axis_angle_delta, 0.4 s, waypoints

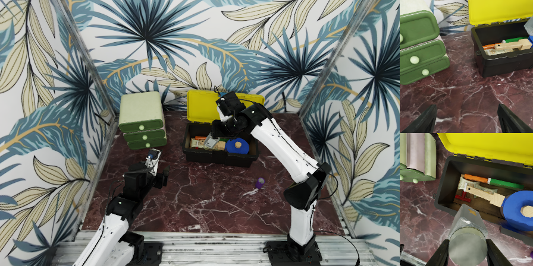R 384 -18 273, 40 31 -86, 17 -95 -26, 43. L 285 221 189, 84 -25 -48, -31 -95 -4, 72. Camera -102 68 904, 61 -2 -79, -1 -100 1

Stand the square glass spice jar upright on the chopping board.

right position: 2.6 1.1 -0.2; rotation: -0.08 -0.81 0.59 6.5; gripper: 0.0
left position: 0.0 0.4 -0.3; rotation: 0.07 0.65 0.75 2.0; gripper: 7.2
